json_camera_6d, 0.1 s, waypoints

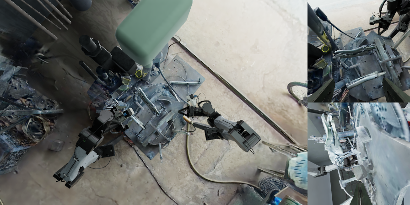R 170 60 1176, -96 0 28, 27 19 94, 3. L -131 62 929, 61 -32 72, 51 86 -5, 78. Camera 2073, -1 -5 -100
{"right": {"position": [0.170, 0.060, 1.176], "rotation": [0.050, -0.983, 0.179, 0.273, 0.186, 0.944], "gripper": 0.003}, "left": {"position": [-0.131, 0.062, 0.929], "rotation": [0.608, -0.396, -0.688, 0.506, 0.861, -0.049], "gripper": 0.078}}

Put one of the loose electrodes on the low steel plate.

{"right": {"position": [0.176, 0.061, 1.175], "rotation": [0.050, -0.973, 0.226, 0.265, 0.231, 0.936], "gripper": 0.000}, "left": {"position": [-0.132, 0.062, 0.929], "rotation": [0.607, -0.404, -0.684, 0.511, 0.858, -0.054], "gripper": 0.077}}
